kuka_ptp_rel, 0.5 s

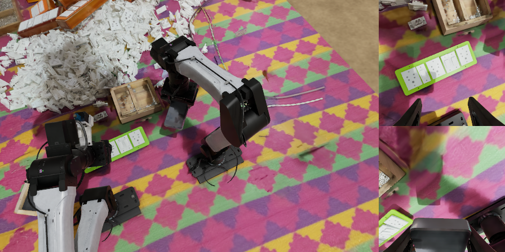R joints 12 75 63 -79 -1 53, 192 -158 144, -3 1 -100, -66 -75 1, 63. L joints -17 35 46 -71 7 1, 141 135 170, 43 -26 -86, -37 -92 9, 61. Camera -197 4 864, 38 -19 -91, -45 -90 1

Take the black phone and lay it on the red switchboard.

R: PTP_REL {A1 10.46, A2 7.45, A3 7.96, A4 -0.34, A5 0.23, A6 11.06}
R: GRIP(49.4)
L: PTP_REL {A1 -16.59, A2 -4.96, A3 -4.43, A4 8.72, A5 -5.25, A6 -3.28}
L: GRIP(61.2)
